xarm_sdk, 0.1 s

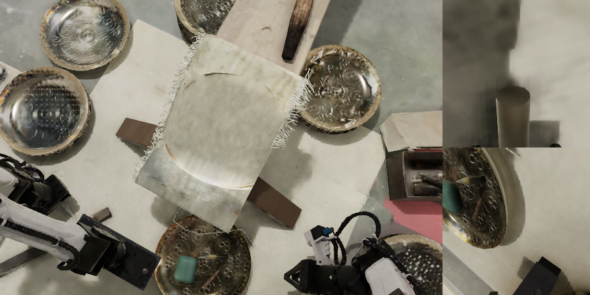R 141 -193 135, -34 51 -79, 17 -79 -59, 22. L 21 434 16, -1 -3 -100, 94 -33 0, 44. Camera 155 2 1039, 20 10 -98, 47 -88 0
right.set_servo_cartesian([140.9, -192.9, 134.6, -143.5, 10.5, 19.7])
right.set_gripper_position(197)
left.set_servo_cartesian([21.1, 433.8, 15.8, 179.8, 1.5, 70.9])
left.set_gripper_position(399)

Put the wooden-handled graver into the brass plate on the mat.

right.set_servo_cartesian([140.8, -192.9, 134.7, -143.5, 10.5, 19.7])
right.set_gripper_position(203)
left.set_servo_cartesian([21.7, 437.0, 11.6, 180.2, 0.5, 70.4])
left.set_gripper_position(0)
